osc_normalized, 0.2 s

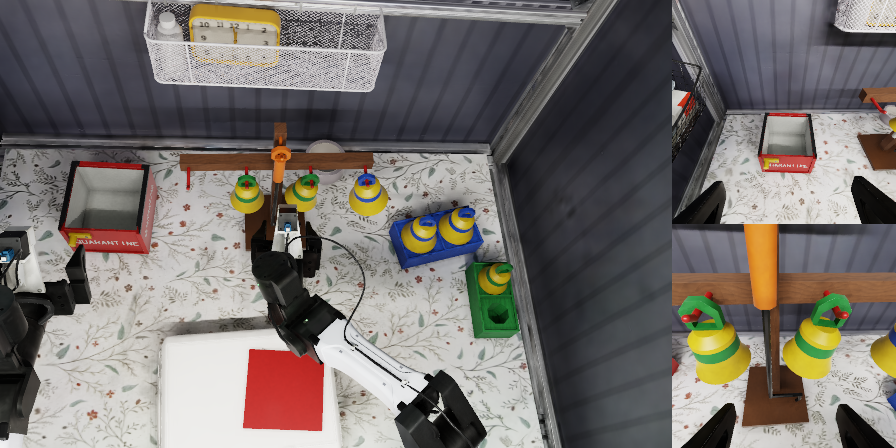R 454 -56 217, 94 -4 -33, -4 -100 2, 73. L 357 305 337, 93 0 -36, 0 -100 0, 92. Camera 2 -2 1205, 42 -13 -90, -6 -99 12

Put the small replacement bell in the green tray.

[-0.003, 0.108, 0.036, 0.003, -0.002, -0.009, -0.59, 0.000, 0.000, 0.000, 0.000, 0.000, 0.000, -1.00]
